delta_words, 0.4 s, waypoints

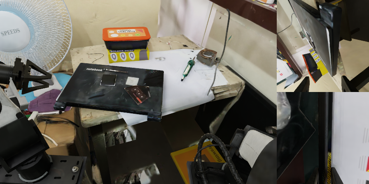R 433 85 363, 80 30 51, 29 -95 10, 19. L -286 381 471, 86 42 28, -48 86 18, 47. Camera 439, 2 67 74, 100 -3 0

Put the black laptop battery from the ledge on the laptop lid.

R left 38 up 13 near 47 tipnear 4 tipleft 3 close 12 L right 0 tipaway 0 open 1
